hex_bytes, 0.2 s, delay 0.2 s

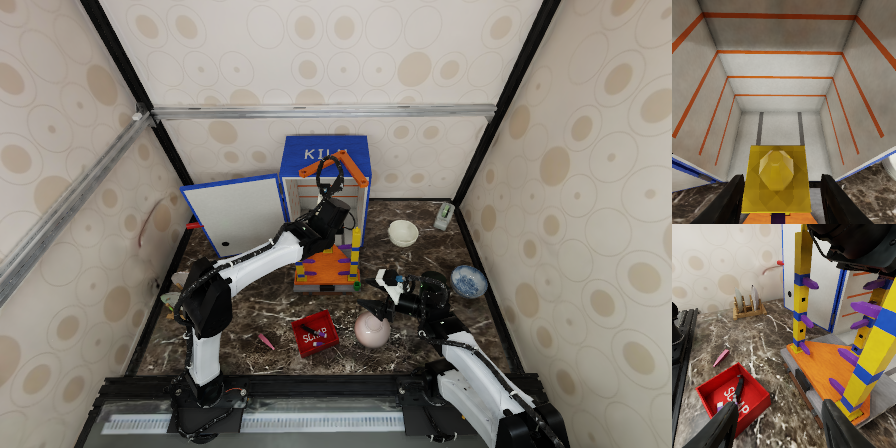R 81 715 356, -91 19 38, 39 3 92, 59. L -29 661 594, 2 47 88, 100 -1 -1, 55. Camera 907, 0 77 64, 100 0 0

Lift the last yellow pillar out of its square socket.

8077F67FA7FC8097ED5D9800800800800800800D5E
